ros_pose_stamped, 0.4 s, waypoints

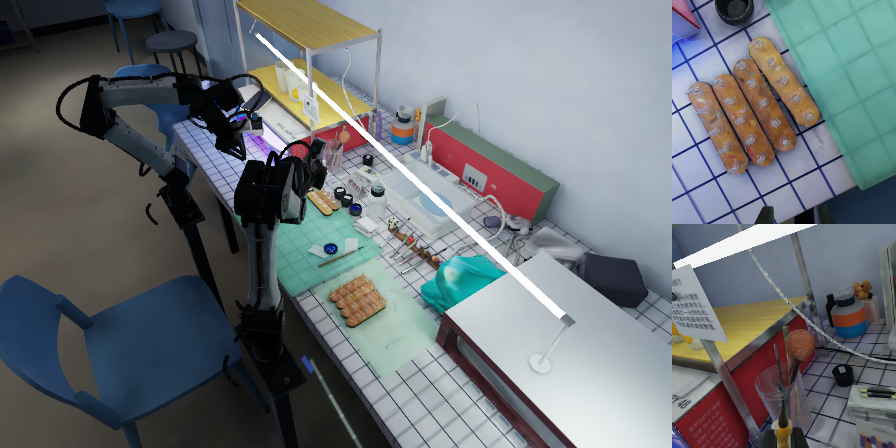R 373 62 197, 82 57 3, 55 -78 -30, 7. L 207 239 165, 37 -18 -91, -47 -88 -1, 19. Camera -133 -806 907, 39 60 -70, 84 -55 -1
right_pose: {position: {x: 0.3733, y: 0.0623, z: 0.1972}, orientation: {x: -0.689, y: -0.106, z: -0.643, w: 0.317}}
right_gripper: {position: 0.0069}
left_pose: {position: {x: 0.2068, y: 0.2385, z: 0.1652}, orientation: {x: 0.949, y: -0.237, z: 0.204, w: 0.044}}
left_gripper: {position: 0.0191}

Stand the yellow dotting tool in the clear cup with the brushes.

right_pose: {position: {x: 0.3765, y: 0.0672, z: 0.2205}, orientation: {x: -0.659, y: -0.095, z: -0.672, w: 0.324}}
right_gripper: {position: 0.0000}
left_pose: {position: {x: 0.1958, y: 0.2357, z: 0.1696}, orientation: {x: 0.943, y: -0.256, z: 0.205, w: 0.054}}
left_gripper: {position: 0.0195}
